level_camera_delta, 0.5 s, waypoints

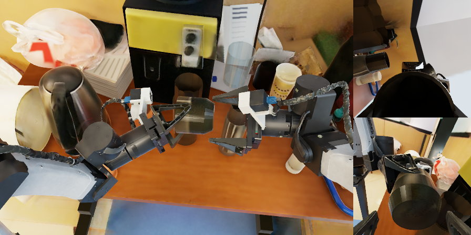R 91 481 348, -98 11 15, 12 -24 96, 92. L 27 486 360, 87 -22 43, -12 -96 -24, 75. Camera 735, 1 81 59, 100 -1 0

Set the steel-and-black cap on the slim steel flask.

R463502511501503501501 L500500500500500500459
